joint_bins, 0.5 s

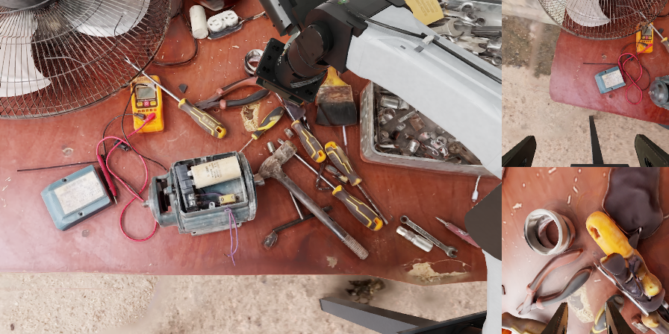R joints 26 137 120 -56 1 57, 483 -83 58, 27 10 -96, -49 -84 -22, 35. L joints 13 77 97 -84 6 12, 272 358 306, 44 1 -90, 1 -100 0, 92. Camera 191 70 573, 28 -15 -95, -18 -98 10

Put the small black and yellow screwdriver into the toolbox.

130 117 106 128 120 190 93 128 128 128 128 128 128 255
